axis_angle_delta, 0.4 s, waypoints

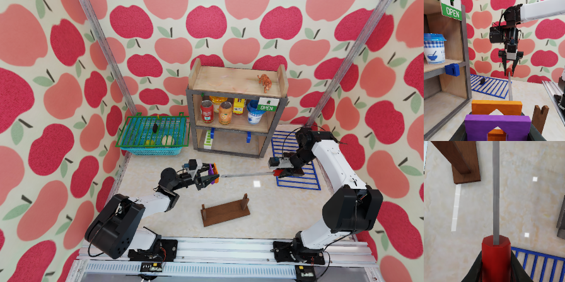R 282 -238 172, -5 41 -91, 99 14 1, 27. L 258 52 224, 29 -95 11, -96 -29 0, 46. Camera -94 55 867, 62 1 -78, 2 -100 0

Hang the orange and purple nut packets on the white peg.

right position: -6.3 7.0 0.4; rotation: -0.90 -0.05 0.44 6.6; gripper: 0.0
left position: 8.8 -3.4 5.4; rotation: -0.02 -0.09 1.00 33.4; gripper: 0.1
